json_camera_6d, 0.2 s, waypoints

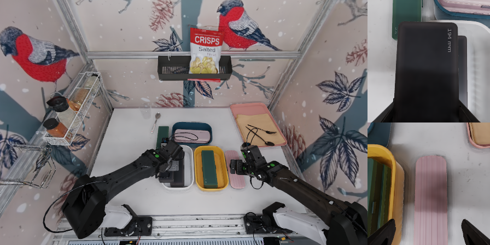R 284 220 847, -9 16 98, 99 7 8, 90. L -81 200 831, 2 21 98, 100 -1 -1, 69. Camera 882, 1 -64 -77
{"right": {"position": [0.284, 0.220, 0.847], "rotation": [0.055, -0.985, 0.164, 0.994, 0.069, 0.080], "gripper": 0.090}, "left": {"position": [-0.081, 0.200, 0.831], "rotation": [-0.006, -0.977, 0.213, 1.000, -0.009, -0.013], "gripper": 0.069}}

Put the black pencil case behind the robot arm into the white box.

{"right": {"position": [0.284, 0.221, 0.847], "rotation": [0.047, -0.985, 0.164, 0.995, 0.060, 0.076], "gripper": 0.091}, "left": {"position": [-0.051, 0.190, 0.833], "rotation": [-0.033, -0.986, 0.166, 0.999, -0.031, 0.014], "gripper": 0.027}}
